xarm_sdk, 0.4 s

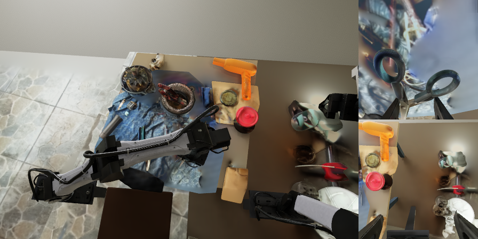R 274 -451 303, 44 -1 -90, -1 -100 0, 92. L 156 -54 47, -2 4 -100, -33 -94 -3, 43. Camera -4 -24 858, 35 3 -94, 8 -100 0
right.set_servo_cartesian([274.0, -451.3, 303.1, 180.0, -26.3, -0.7])
right.set_gripper_position(850)
left.set_servo_cartesian([156.1, -54.2, 47.1, -178.3, 1.8, -19.0])
left.set_gripper_position(402)

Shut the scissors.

right.set_servo_cartesian([274.0, -451.2, 303.2, 180.0, -26.4, -0.7])
left.set_servo_cartesian([158.7, -58.6, 54.1, -179.5, 0.6, -19.0])
left.set_gripper_position(0)
